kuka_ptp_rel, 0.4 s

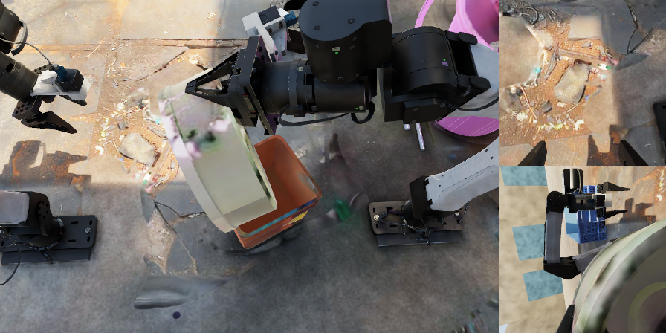R joints 85 81 95 -32 8 93, 59 29 422, 22 92 -31, -9 -30 -95, 14. L joints -3 77 67 -83 30 97, 194 303 173, -9 -50 -86, -99 17 0, 63. Camera -200 -17 781, 40 -3 -92, -5 -100 1

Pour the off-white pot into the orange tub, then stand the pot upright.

R: PTP_REL {A1 -2.34, A2 -9.20, A3 -14.26, A4 12.25, A5 0.78, A6 5.27}
R: GRIP(0.0)
L: GRIP(61.9)
